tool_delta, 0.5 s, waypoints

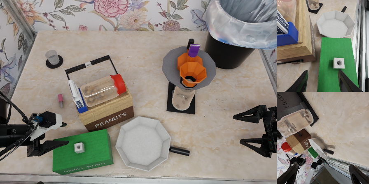R 306 589 206, -73 62 29, 35 70 -62, 92. L -238 559 187, 73 64 24, 27 5 -96, 55. Camera 710, -2 86 51, 100 2 0

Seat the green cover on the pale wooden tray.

R500500500500500500501 L488532505490491498499
